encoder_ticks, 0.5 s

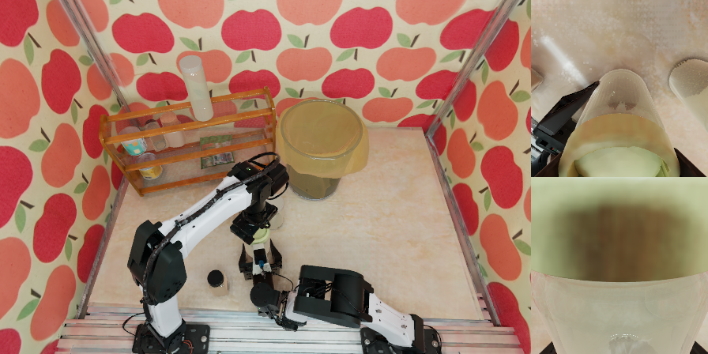R joints 78 134 50 76 66 7, 246 81 56, 98 19 -3, 19 -98 0, 77. L joints -41 106 95 -81 0 -94, 258 84 144, -2 1 -100, 80 -60 -2, 78. Camera -97 33 919, 57 3 -82, 2 -100 -2
2932,3568,2612,2916,2801,2129,77,1583,3249,3130,1122,2051,976,78

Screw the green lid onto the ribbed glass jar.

2932,3568,2612,2916,2800,2129,61,1585,3236,3084,1167,2048,976,61
